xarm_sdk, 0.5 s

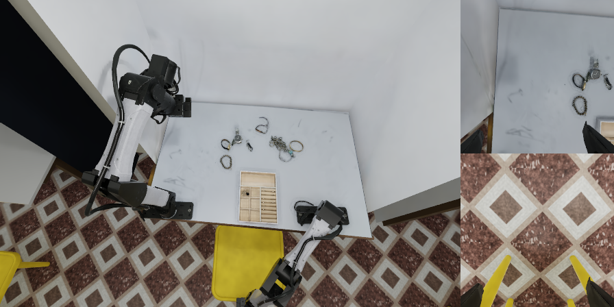R -379 -52 327, -26 -1 -96, 1 100 -1, 92. L 273 257 1047, 46 0 -89, 1 -100 0, 92. Camera -191 43 1635, 46 2 -89, 4 -100 -1
right.set_servo_cartesian([-379.5, -51.9, 326.6, -179.3, -15.3, 179.0])
right.set_gripper_position(849)
left.set_servo_cartesian([272.8, 257.2, 1046.8, 179.9, -27.3, 0.8])
left.set_gripper_position(850)

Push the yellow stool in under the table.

right.set_servo_cartesian([-325.0, -55.2, 321.7, -179.6, -9.6, 179.0])
right.set_gripper_position(850)
left.set_servo_cartesian([272.8, 257.2, 1046.9, 179.9, -27.4, 0.8])
